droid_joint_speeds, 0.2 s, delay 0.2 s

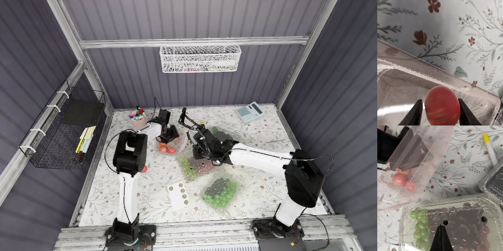R joints 48 98 70 -22 13 33, 330 10 138, 58 31 -76, 25 -95 -20, 0. L joints -16 127 91 -27 15 -38, 488 129 27, 35 -35 -87, 24 -86 45, 46. Camera -127 64 870, 64 -2 -77, -4 -100 -1

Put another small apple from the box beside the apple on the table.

[0.00, 0.00, 0.00, 0.00, 0.00, 0.00, 1.00, 0.00, 0.01, 0.02, -0.02, 0.01, 0.00, 0.62]
